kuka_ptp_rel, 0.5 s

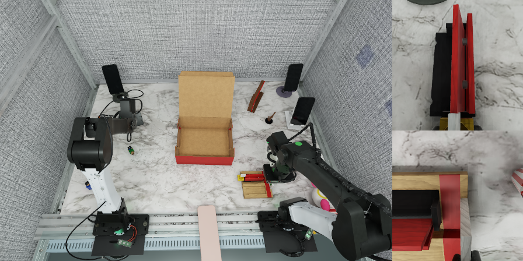R joints 13 63 36 -63 0 13, 141 -273 51, 0 0 -100, 0 -100 0, 6. L joints -2 113 60 6 -13 -13, 480 330 24, 67 21 -71, 29 -96 0, 22. Camera -144 30 856, 55 -1 -84, -2 -100 0

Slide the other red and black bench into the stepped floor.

R: PTP_REL {A1 -0.02, A2 -0.61, A3 2.81, A4 -3.55, A5 -0.04, A6 -0.01}
R: GRIP(0.0)
L: PTP_REL {A1 0.01, A2 0.00, A3 -0.04, A4 0.19, A5 0.01, A6 0.00}
L: GRIP(0.0)
